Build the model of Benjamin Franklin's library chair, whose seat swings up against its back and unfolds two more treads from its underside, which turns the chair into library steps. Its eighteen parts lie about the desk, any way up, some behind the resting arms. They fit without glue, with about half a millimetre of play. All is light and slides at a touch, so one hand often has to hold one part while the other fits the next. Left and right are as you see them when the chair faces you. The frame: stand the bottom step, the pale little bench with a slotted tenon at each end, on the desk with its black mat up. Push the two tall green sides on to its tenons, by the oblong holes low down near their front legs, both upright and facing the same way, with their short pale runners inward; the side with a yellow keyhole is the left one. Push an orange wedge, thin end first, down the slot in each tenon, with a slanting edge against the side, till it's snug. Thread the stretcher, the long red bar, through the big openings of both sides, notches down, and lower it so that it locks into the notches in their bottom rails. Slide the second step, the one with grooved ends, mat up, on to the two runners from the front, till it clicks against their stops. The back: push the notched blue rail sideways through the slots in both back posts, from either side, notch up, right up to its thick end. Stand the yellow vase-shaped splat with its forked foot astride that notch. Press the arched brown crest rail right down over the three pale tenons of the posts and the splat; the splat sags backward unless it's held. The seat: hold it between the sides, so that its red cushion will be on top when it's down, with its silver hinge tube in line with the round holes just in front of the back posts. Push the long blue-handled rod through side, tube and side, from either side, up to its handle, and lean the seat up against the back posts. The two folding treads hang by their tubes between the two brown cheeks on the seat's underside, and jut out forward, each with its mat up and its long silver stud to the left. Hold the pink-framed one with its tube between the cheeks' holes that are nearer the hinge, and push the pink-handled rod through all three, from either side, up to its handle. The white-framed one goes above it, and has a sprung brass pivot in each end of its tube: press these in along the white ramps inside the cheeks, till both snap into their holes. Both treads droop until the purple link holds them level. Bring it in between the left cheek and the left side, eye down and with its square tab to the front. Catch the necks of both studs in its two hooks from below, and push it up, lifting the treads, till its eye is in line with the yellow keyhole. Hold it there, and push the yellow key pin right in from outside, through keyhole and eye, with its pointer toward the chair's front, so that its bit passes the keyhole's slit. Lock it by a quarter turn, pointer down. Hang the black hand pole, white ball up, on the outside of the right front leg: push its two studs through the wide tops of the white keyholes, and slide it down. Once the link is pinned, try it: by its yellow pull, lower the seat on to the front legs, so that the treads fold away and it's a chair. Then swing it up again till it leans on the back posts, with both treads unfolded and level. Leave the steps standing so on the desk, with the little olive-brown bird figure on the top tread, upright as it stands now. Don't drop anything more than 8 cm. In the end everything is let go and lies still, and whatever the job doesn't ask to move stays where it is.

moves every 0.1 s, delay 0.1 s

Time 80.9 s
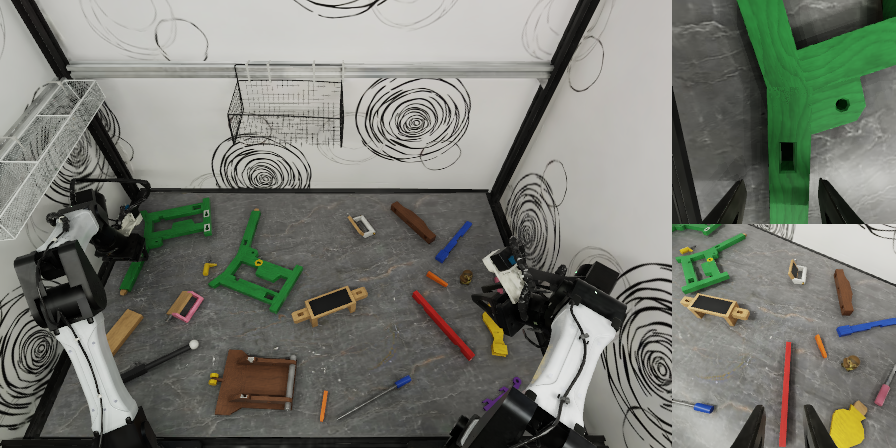C550 R575670346454562563580498560026 L368722403508596526600494494052

L502503500
L502503499
L501502500
L502502500
L502502500
L502501500
L502501500
L502502500
L502501500
L502501500
L502501500
L502501500
L502501500
L502501500
L502501500
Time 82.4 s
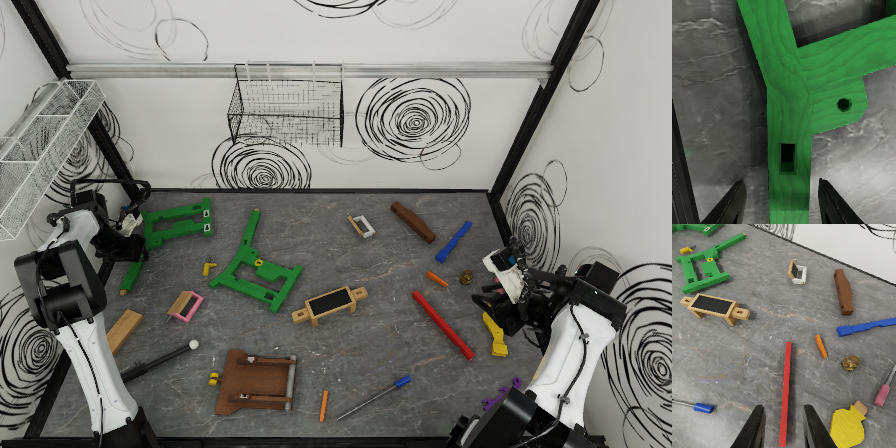C550 R575670346454562563580498560026 L368723403508596526600494494052

hold
hold
hold
hold
L499500500500500501460
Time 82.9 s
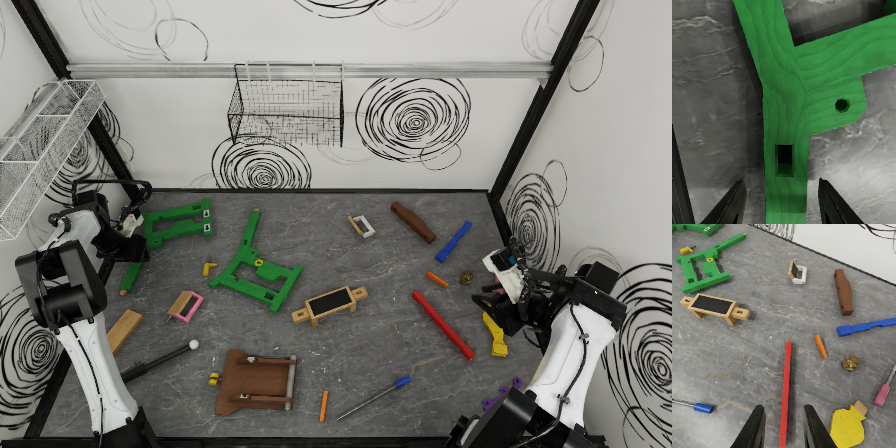C550 R575670346454562563580498560026 L368723403508596526600494494052

L500500500500500500460
L500500500500500500466
L499500499500500500474
L499500499500500500474
L499500499500500500474
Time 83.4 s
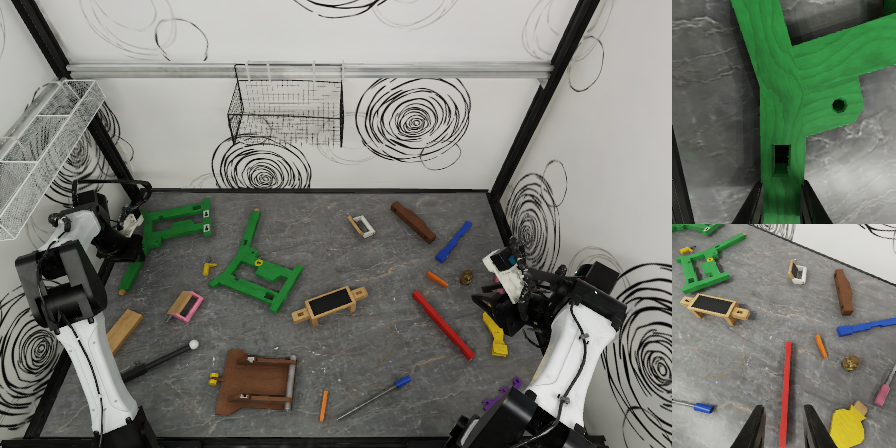C550 R575670346454562563580498560026 L368723403508596526600494494026

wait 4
L500496500
L500492500
L500486500
L500480500
L500475500
L500470501
L500467503
L500465505503500500490
L499466507505500501490
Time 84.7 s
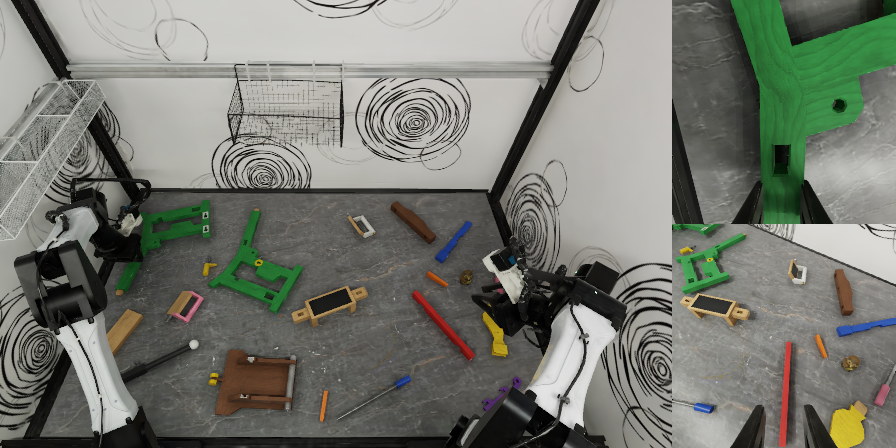C550 R575670346454562563580498560026 L368721400508597521600493495026

L499468508505500501490
L499471509506500501490
L499471510507500501490
L499472511507500501490
L499472511507500501490
